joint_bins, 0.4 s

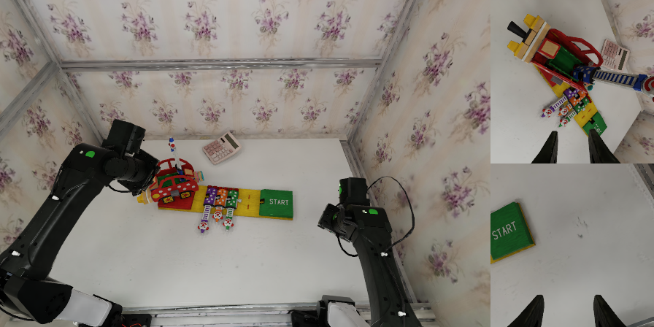R joints -7 61 55 -60 1 23, 237 -333 162, 42 -5 -91, -47 -87 -16, 50. L joints -20 86 98 -69 -4 -74, 337 193 280, 52 -12 -84, 67 -55 50, 30. Camera -126 -59 878, 65 -2 -76, -2 -100 1

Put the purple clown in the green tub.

128 128 128 128 128 128 135 103 109 75 168 103 165 81
